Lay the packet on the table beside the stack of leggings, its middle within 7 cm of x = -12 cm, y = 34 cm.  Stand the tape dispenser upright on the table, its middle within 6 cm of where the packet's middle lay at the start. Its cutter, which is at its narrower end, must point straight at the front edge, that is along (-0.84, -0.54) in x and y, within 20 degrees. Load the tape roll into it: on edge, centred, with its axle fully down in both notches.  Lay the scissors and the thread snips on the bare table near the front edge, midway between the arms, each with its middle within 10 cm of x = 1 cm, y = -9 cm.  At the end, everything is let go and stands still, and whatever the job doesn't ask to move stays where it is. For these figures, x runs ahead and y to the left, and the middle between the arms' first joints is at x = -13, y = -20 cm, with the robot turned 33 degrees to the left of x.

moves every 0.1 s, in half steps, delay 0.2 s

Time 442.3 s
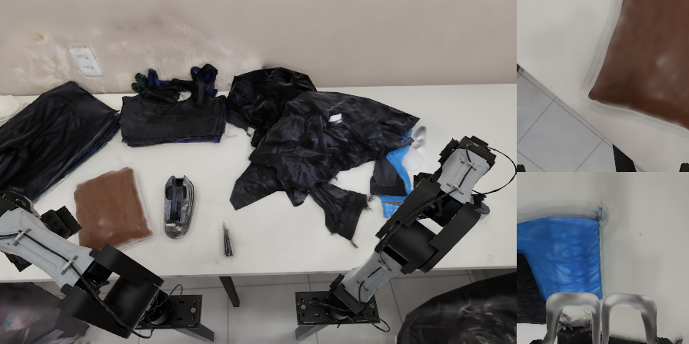C557 R609685341501600505482505402066 L385667309477594524573500568091

R336488509503426497490
R337496501503428497490
R339504495503432497490
R343510488503436497490
R346514485504442495490
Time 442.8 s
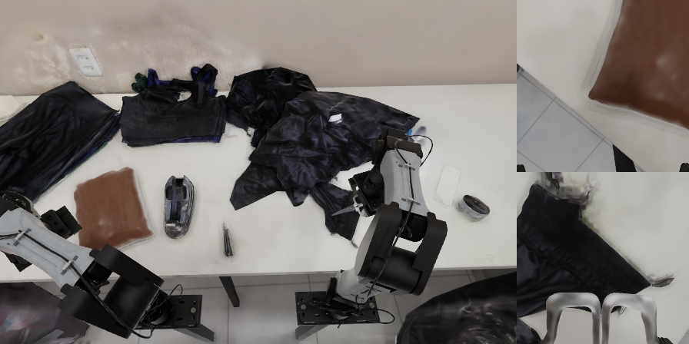C557 R572687342498600501535502406066 L385667309477594524573500568091

R348516488506446496490
R347518490508450496490
R349522490508454496490
R348528488503454497490
R350534487501456496490
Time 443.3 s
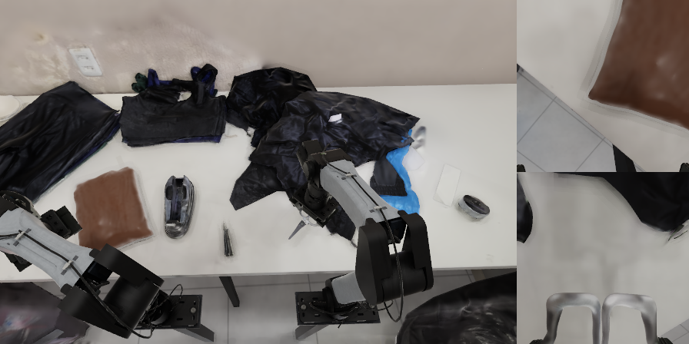C557 R536693336498600498574500433066 L385667309477594524573500568091

R350530493503458497490
R385528509508472503490
R421532520511484506490
R459528522511494506490
R475526519508496503490
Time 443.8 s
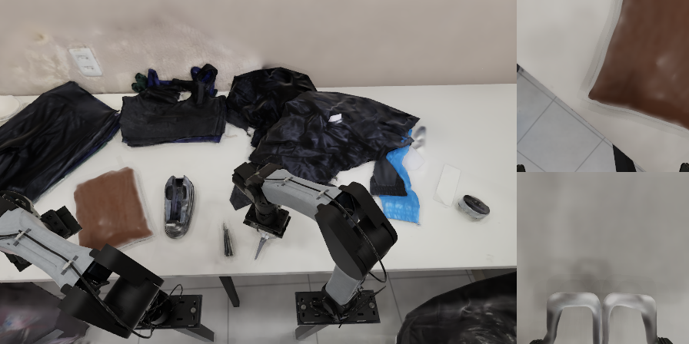C557 R509704331503600493591495459066 L385667309477594524573500568091

R486524510506498502490
R488524511506498502490
R488514511506498502490
R488508511506498502490
R488500511506498502490
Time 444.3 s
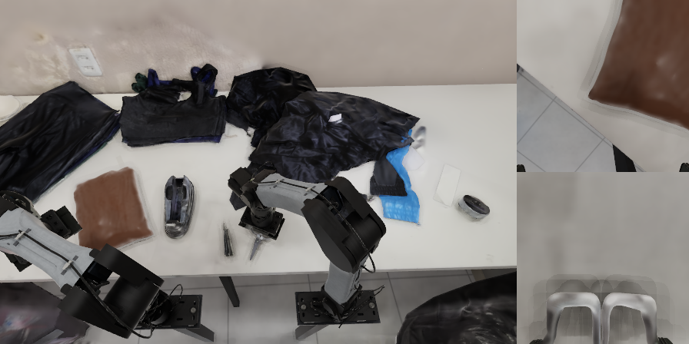C557 R506710332501600495591497460066 L385667309477594524573500568091

R488498511506498502490
R488496511506498502490
R488496511506498502490
R488496511506498502490
R490496509
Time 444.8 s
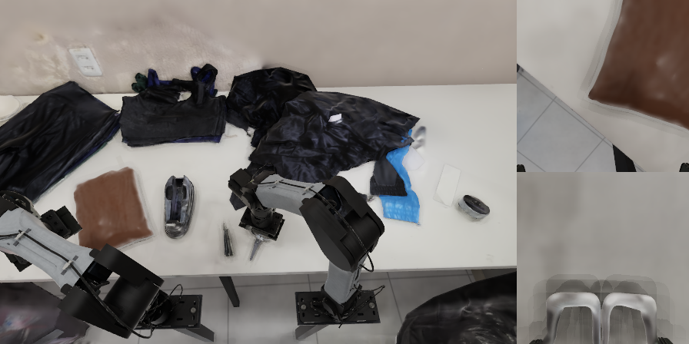C557 R506711332501600496591498460066 L385667309477594524573500568091

R492496510
R494494511
R495494509
R493494508
R493494508
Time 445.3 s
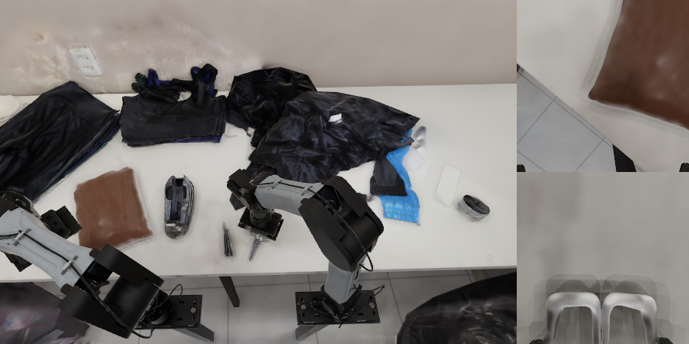C557 R506712332501600497592498460066 L385667309477594524573500568091

R494494506
R497498503
hold
hold
hold
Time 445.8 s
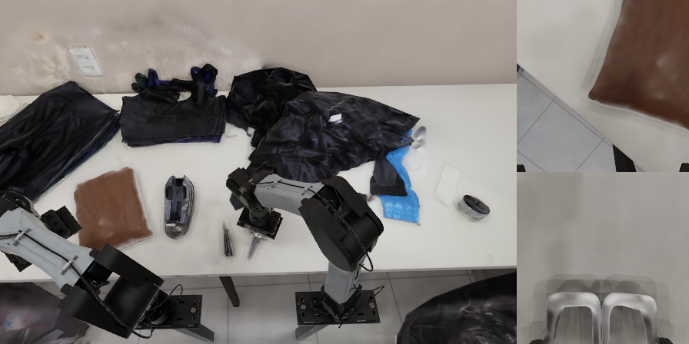C557 R505711333500600498592499460066 L385667309477594524573500568091

R500500500500500500527
R500500500500500500527
R500500500500500500517
hold
hold
hold
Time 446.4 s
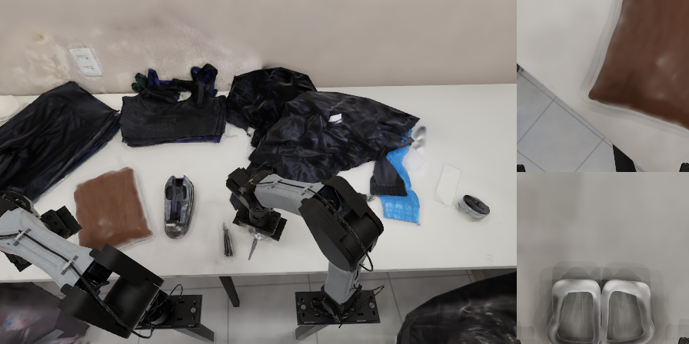C557 R505711333500600498592499460092 L385667309477594524573500568091

R497480503502500501500
R493458508503500503500
R520418511507508504500
R549386512508518507500
R603394527517536512500
R642422542524552517500
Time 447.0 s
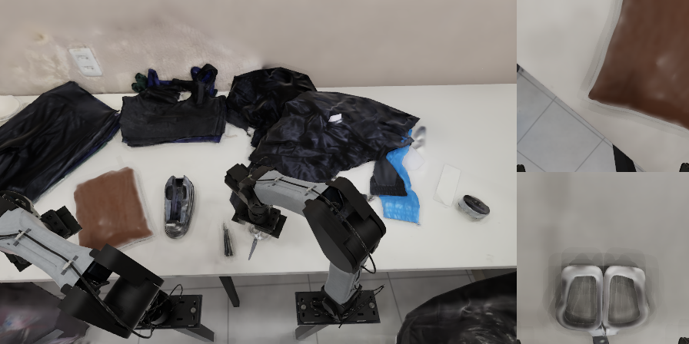C557 R506704334501600498591499459092 L385667309477594524573500568091

R675456533520558515500
R681476520516554514500
R673478519516550516500
R662478520519546519500
R656482513521542520500
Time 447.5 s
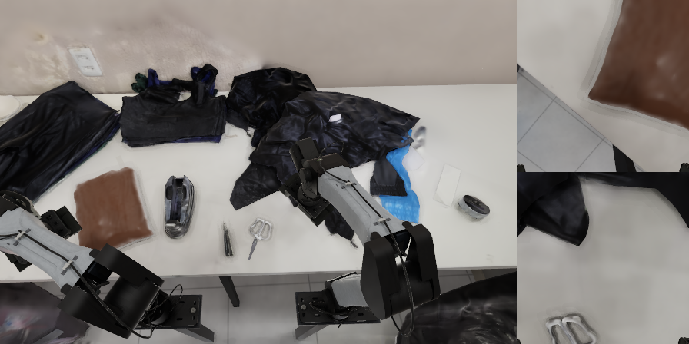C557 R538689344493598517565517426092 L385667309477594524573500568091

R652486508522540522500
R648490500524540521496
R644492501527540520500
R641498496530542517492
R642502494531544515494
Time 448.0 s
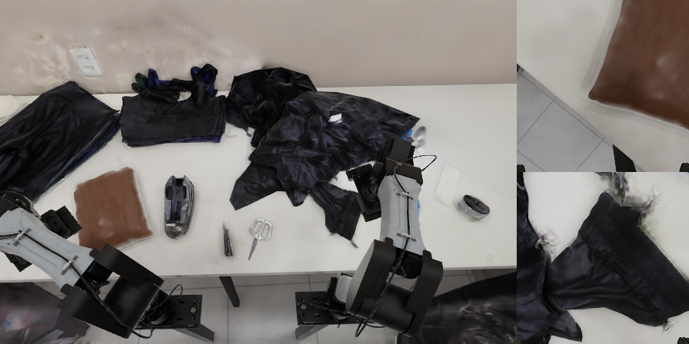C557 R581683348498592538523538410089 L385667309477594524573500568091

R643506484534548512489
R642514475535550510492
R638526463536552506487
R631542452535556508490
R624550445535556510486
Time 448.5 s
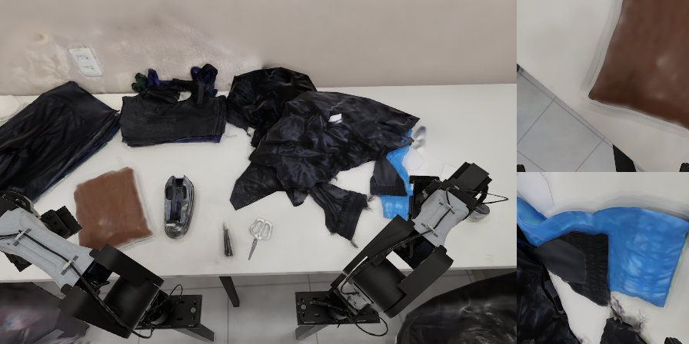C557 R615683346516581556493558419073 L385667309477594524573500568091

R624550445537558509490
R607544452533552507489
R587542456530546510493
R555532468523534512495
R536526474520524511500
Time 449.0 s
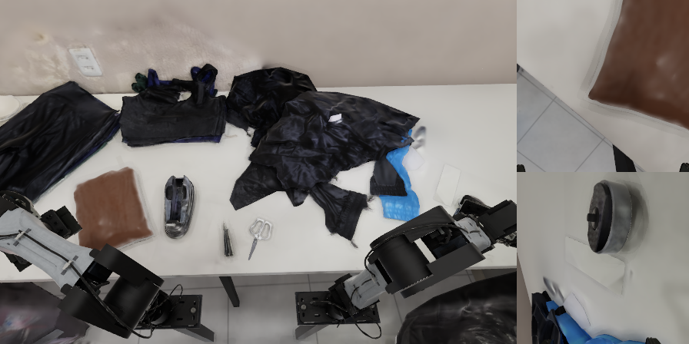C557 R648687337547563562471578444053 L385667309477594524573500568091

R512520483512514508500
R499518485506508508500
R489518488503504510500
R489518488502502507500
R489518490500500506500
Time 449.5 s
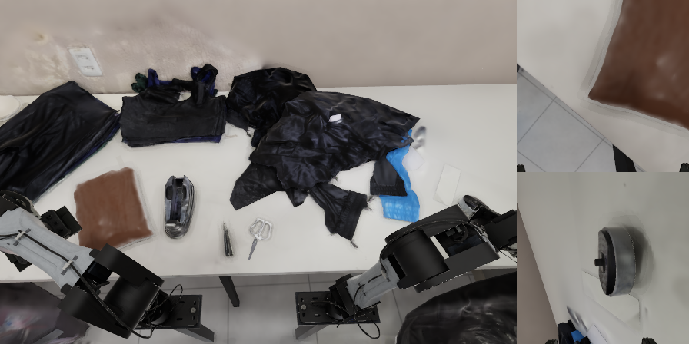C557 R656688335554557562463582457050 L385667309477594524573500568091

R489518490
R491516490
R492512493
R494508498
R496504501
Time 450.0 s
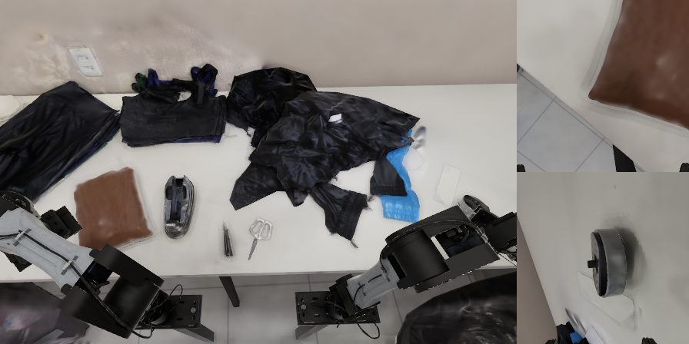C557 R655690333554558561461581457050 L385667309477594524573500568091

R495502502
hold
hold
hold
hold
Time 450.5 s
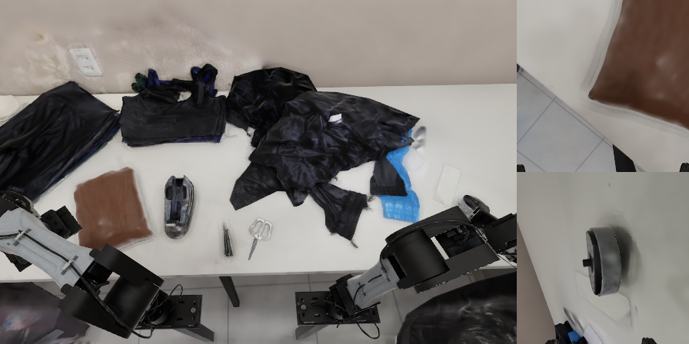C557 R655691333553558561460581457050 L385667309477594524573500568091

R497514503499500502500
R492528504501498504500
R498540512504500499500
R504542520508502494500
R509540524513504492500
R509536529515504493500
R511528529515506493500
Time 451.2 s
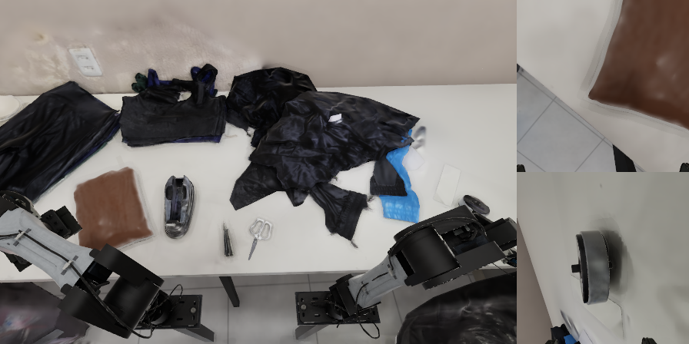C557 R655697334556555563463584459050 L385667309477594524573500568091

R512522527515506493500
R511516523513506494500
R511512518510506495500
R508506513508506496500
R509500511508506496500
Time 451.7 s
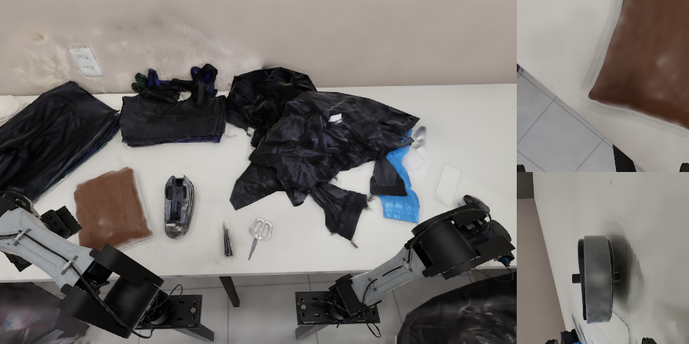C557 R658701339561543567471590468050 L385667309477594524573500568091

R506498508505504498500
R504498506
R504498508
R506498508
R510498514
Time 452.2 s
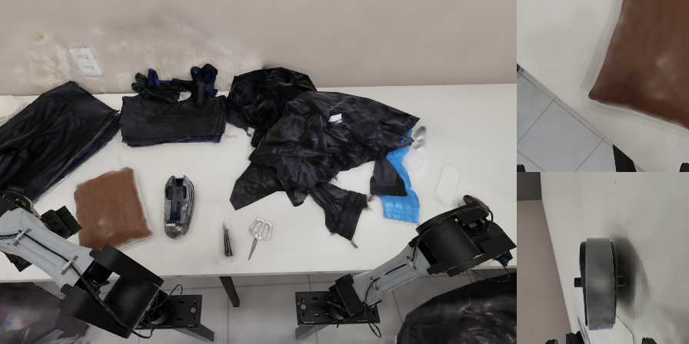C557 R659702340562540568472592472050 L385667309477594524573500568091

R514498520
R521496524
R531492527504504495500
R536488529504504493500
R536488529503504492500
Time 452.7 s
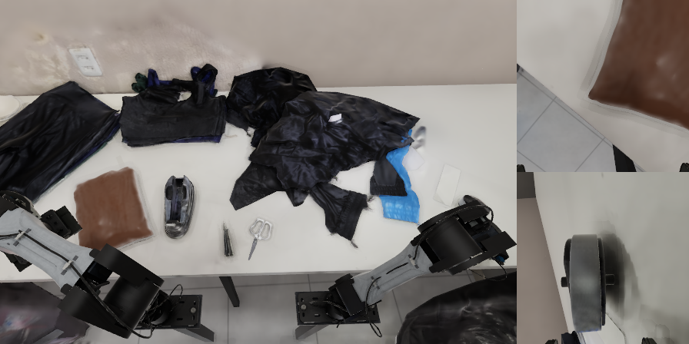C557 R659704342561541568470591471050 L385667309477594524573500568091

R535488529503504492500
R535486529503504492500
R535488527504506495500
R535488527504506495500
R530490523503506497500
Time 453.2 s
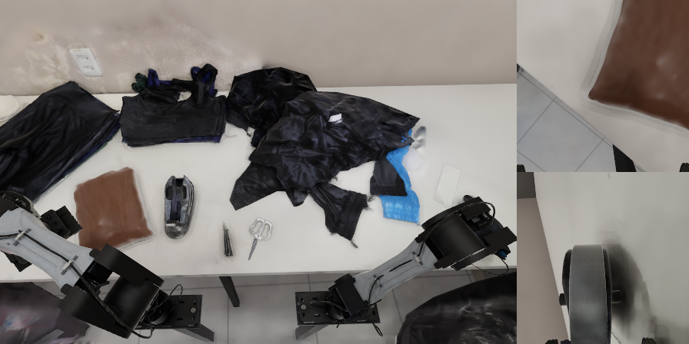C557 R663706345561541568471591471050 L385667309477594524573500568091

R525490519501506496500
R520488515501504496500
R517488512
R515488512
R515488512
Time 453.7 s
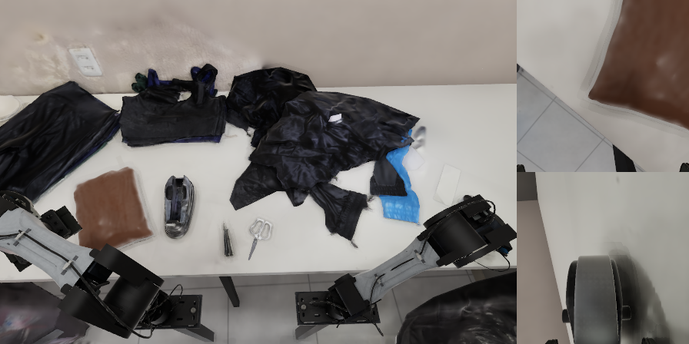C557 R666706348562540568472592472050 L385667309477594524573500568091

R515488512
R512490508
R507496504
hold
hold
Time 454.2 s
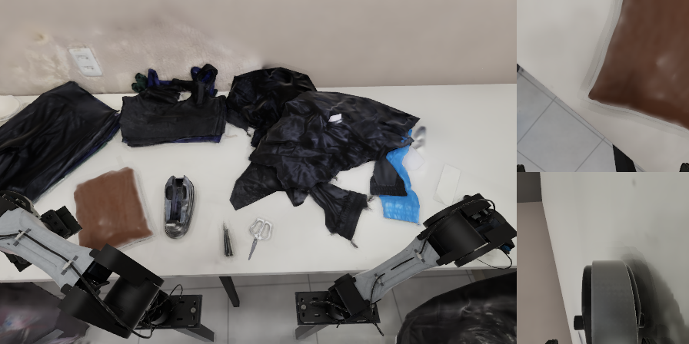C557 R667705349563539568473592472050 L385667309477594524573500568091

hold
hold
R500498500500500500463
R500500500500500500463
R500498500500500500483
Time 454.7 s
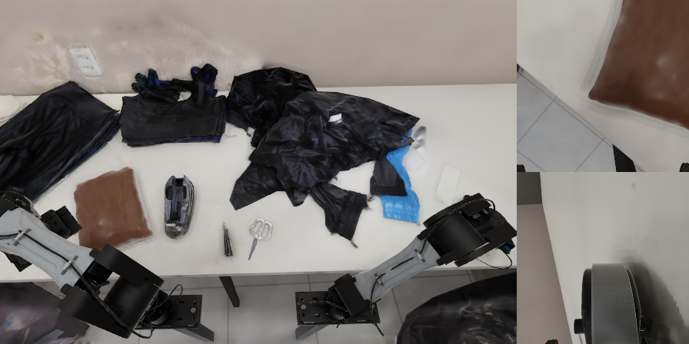C557 R668705349563539567472592473029 L385667309477594524573500568091

R500498500500500500486
R500498500500500500486
R500498500500500500486
R500486500501500496490
R502472501502500494490
R503436503506500487490
R507400504511500480490
R495358509512498470490
R481336512514494467490
R421362526503484473490
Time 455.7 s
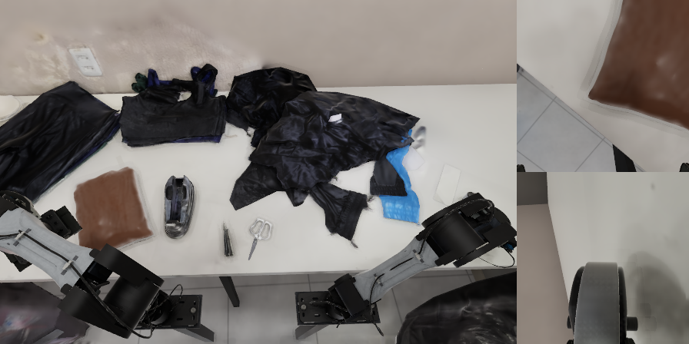C557 R669697350565533568478594475027 L385667309477594524573500568091

R372404534489474482490
R337436543479468487490
R333444544477464486490
R335444538476466483490
R337446537477466481490
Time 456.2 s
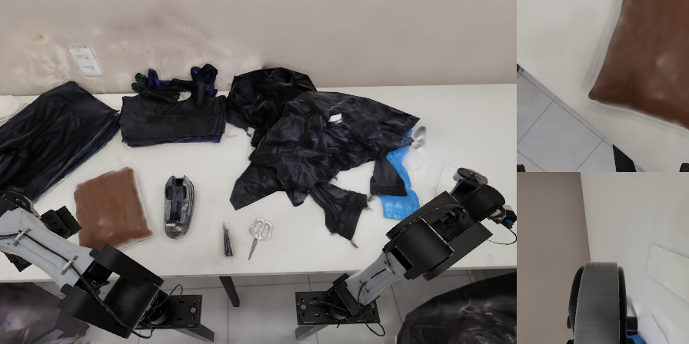C557 R648678358557531576489595470027 L385667309477594524573500568091

R338452535477466481490
R340456534476468483490
R340464528476470483490
R345460527479470482490
R352452525482472479490
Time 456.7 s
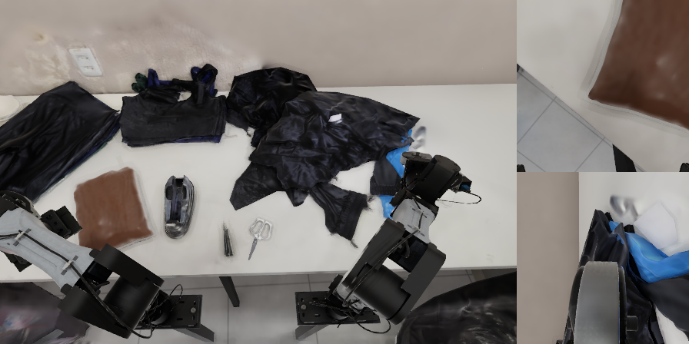C557 R606671369532548582504586449027 L385667309477594524573500568091

R356444527484472478490
R356444520487472476490
R356450514489474477490
R354456505489474475490
R356458501491476476490
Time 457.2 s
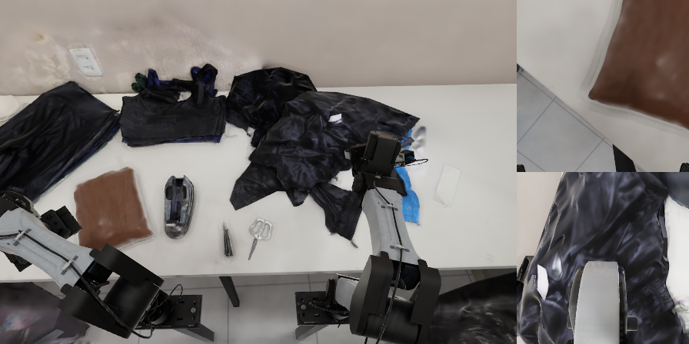C557 R572668374515561578524574438027 L385667309477594524573500568091

R357466497494476475490
R358478494492476474490
R359488485493476472490
R359486485495476473490
R359488479497476472490
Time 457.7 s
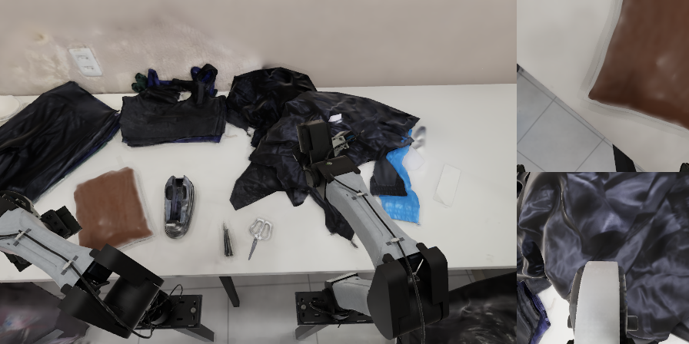C557 R535665373503569572554560441027 L385667309477594524573500568091

R358490477500474470490
R358496470502472471490
R359498466504472470490
R358500464504472470490
R356500463504470470490
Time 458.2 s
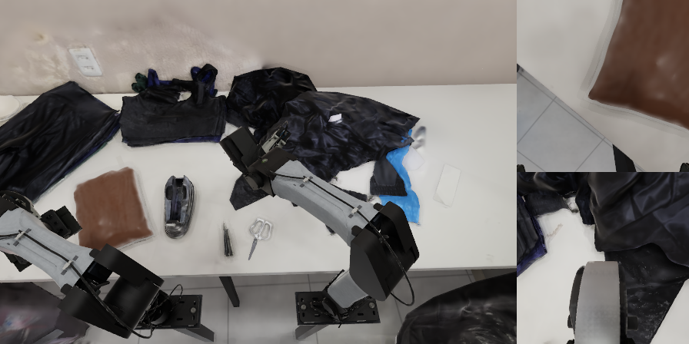C557 R500667365499575567579541455027 L385667309477594524573500568091

R354500465506470470490
R351500466506468470490
R349502465506464470490
R347506464504462470490
R366516471502464469490
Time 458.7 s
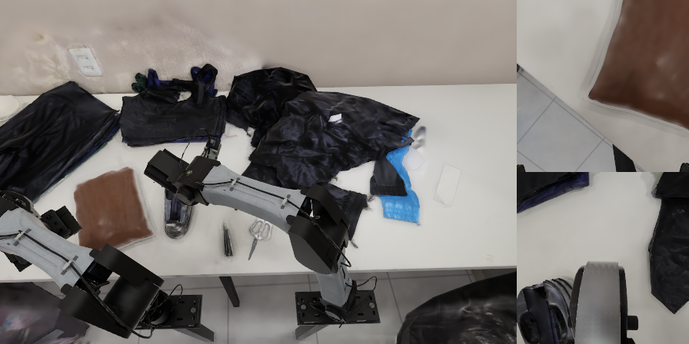C557 R465670354498577564595521478027 L385667309477594524573500568091

R382528481502466469490
R437536506503478478490
R478542528505486487490
R502530537506494496490
R510528539506498496490
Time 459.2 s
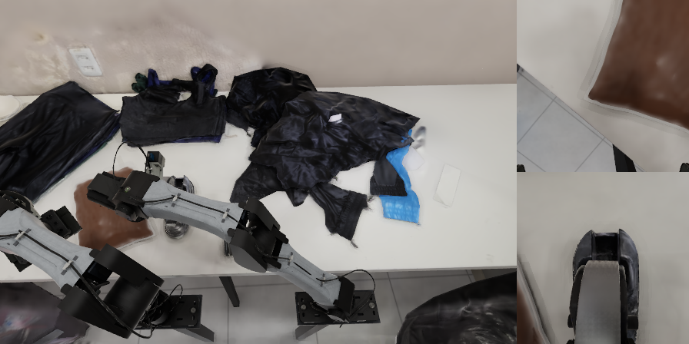C557 R439677348497578562600503501027 L385667309477594524573500568091

R516516535505500498490
R511502529
R514496520
R512490515
R512490515
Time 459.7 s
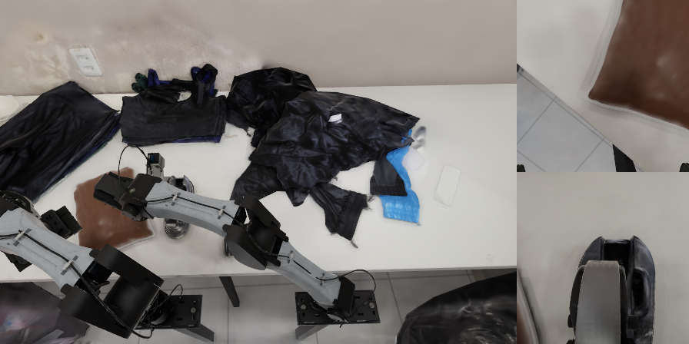C557 R438683352496578563600503503027 L385667309477594524573500568091

R512490515
R512490515
R512490515
R513490513
R509486510
R506482506
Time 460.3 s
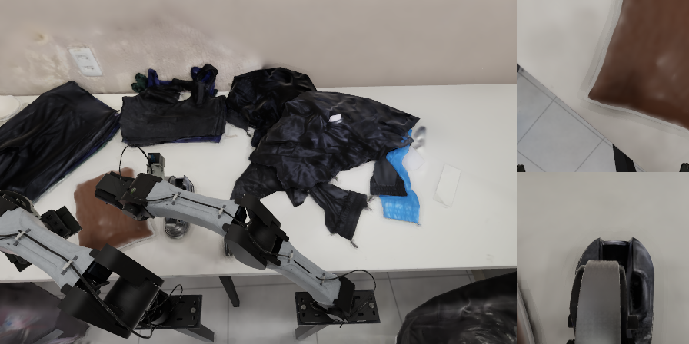C557 R438684353497578563600502503027 L385667309477594524573500568091

R501480503
R500482500
R500490500
hold
R500504500
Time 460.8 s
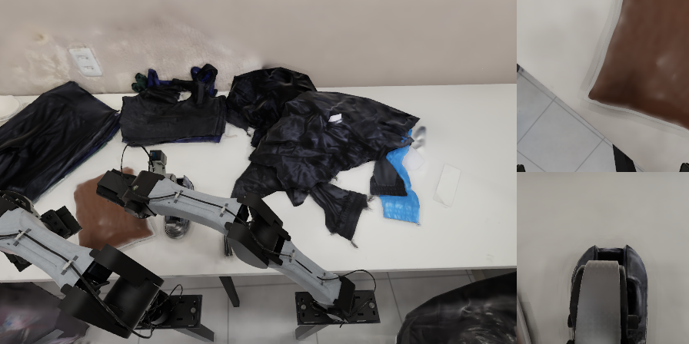C557 R439681354497577564600502502027 L385667309477594524573500568091

R500504500
R500504500
R500504500
R500504500
R500504500
R500504500
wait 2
R502506501
R506508502
R508510507497498501490
R509506510499496504490
R507498511498494506490
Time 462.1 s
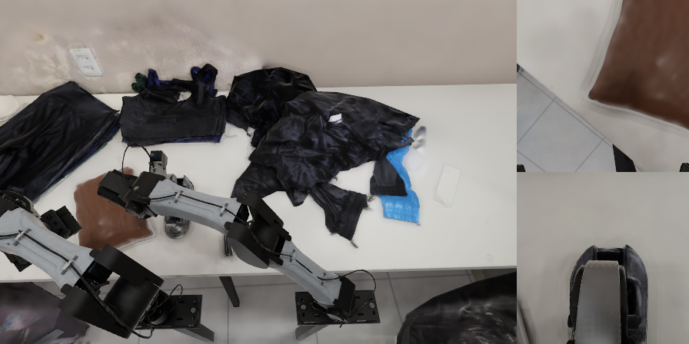C557 R440683354497577564600502502027 L385667309477594524573500568091

R502494507498492506490
R497494501498492506490
R496496499496492505490
R498496495495494502490
R498494495497496503490
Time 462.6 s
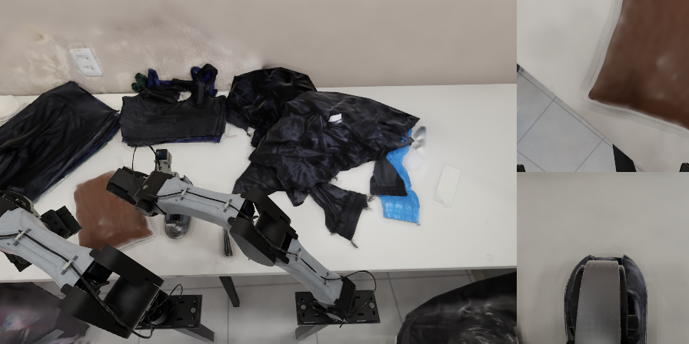C557 R441685357494576565600505504027 L385667309477594524573500568091

R496492494
R496490494
R495492496
R497494497
R497496497
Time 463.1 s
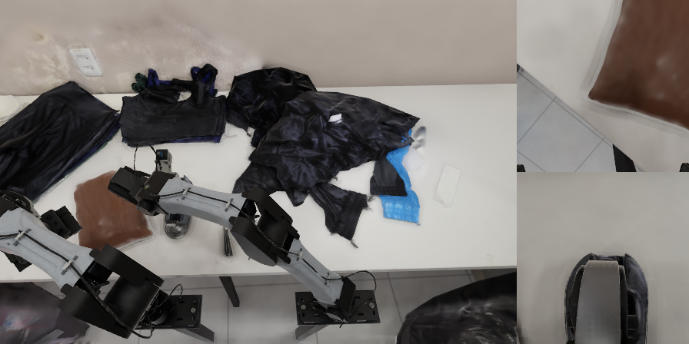C557 R441685357492577564600506506027 L385667309477594524573500568091

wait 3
R498502499
R500504500
R500512500499500497490
R502518501
R502526501498500495490
R503532499496500492490
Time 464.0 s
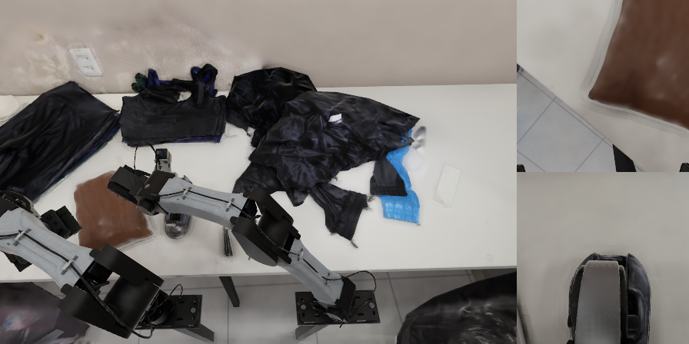C557 R440684356491577563600507506027 L385667309477594524573500568091

R503540499497500490490
R503546499495500490490
R503554499496500488490
R503560499494500487490
R504566501494500487490
R504570501496500488490
R503570503496500488490
R507572504496502488490
R509574505496502488490
R511574506496502488490
R511574506496502488490
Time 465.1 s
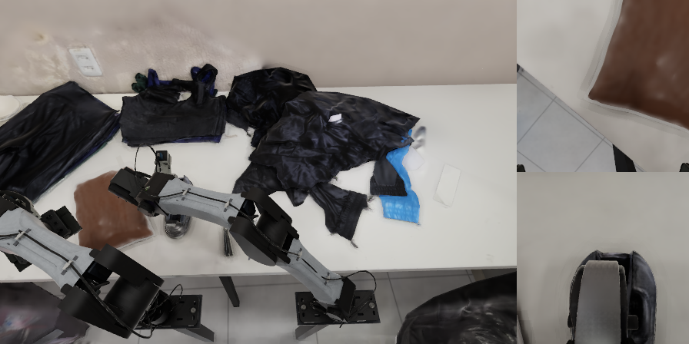C557 R440687357490577563600507506027 L385667309477594524573500568091

R513576506496502488490
R513578506496502488490
R513578506496504488490
R513578506494504487490
R513578506494504487490
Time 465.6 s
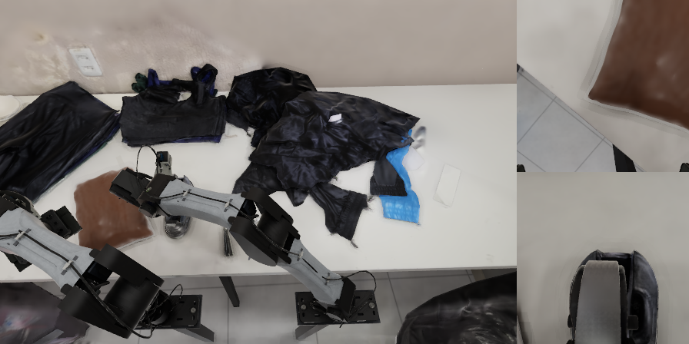C557 R440687357490576564599508507027 L385667309477594524573500568091

R511578506494504487490
R513578506494504487490
R511578506494502487490
R513578506494504487490
R513578506494504487490
R513578506494502487490
R511578506494502487490
R513578506494502487490
R511578506494502487490
R511578506494504485490
R513578506494504485490
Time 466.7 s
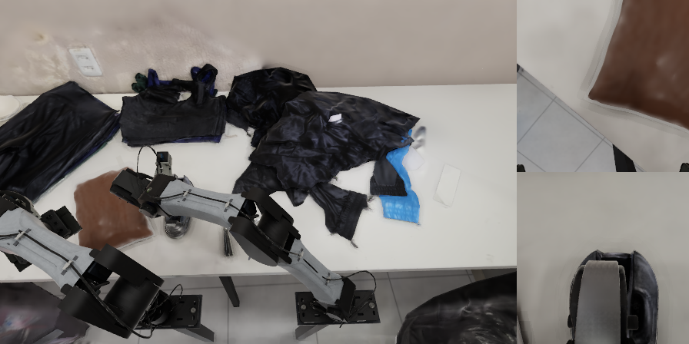C557 R440687357489576564599508507027 L385667309477594524573500568091

R500500500500500500490
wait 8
R500498500
R500494500501500503490
R502494501500500500490
R506494500
R508494501
R510494501499502497490
R510496501
R508494503
R508494503
R508494503
R508494503
R505494504
